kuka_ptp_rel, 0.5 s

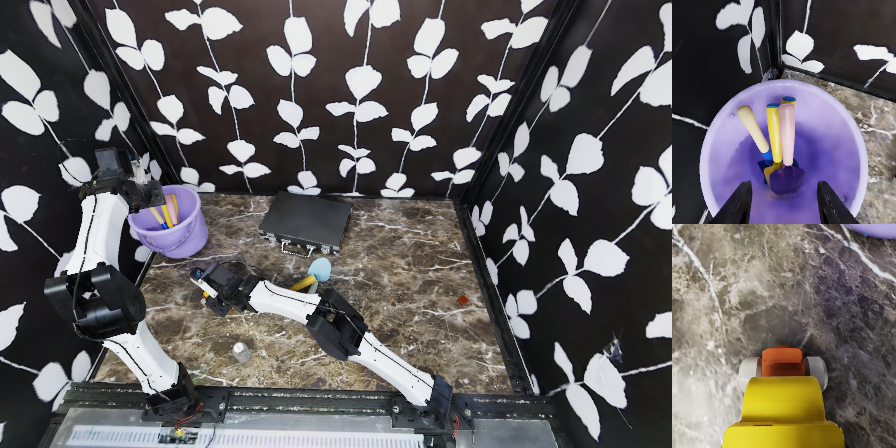R joints 65 152 131 -26 0 -1, 282 302 28, 29 62 -73, 91 -42 0, 32. L joints 19 106 108 -49 0 0, 475 473 259, 65 22 -73, 33 -94 1, 47. Camera -124 -55 875, 64 0 -77, 2 -100 2

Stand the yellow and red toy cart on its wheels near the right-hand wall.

R: PTP_REL {A1 -0.09, A2 -1.31, A3 -2.10, A4 -1.09, A5 0.25, A6 0.07}
R: GRIP(0.0)
L: PTP_REL {A1 0.03, A2 -0.13, A3 0.00, A4 0.13, A5 -0.18, A6 -0.02}
L: GRIP(48.3)
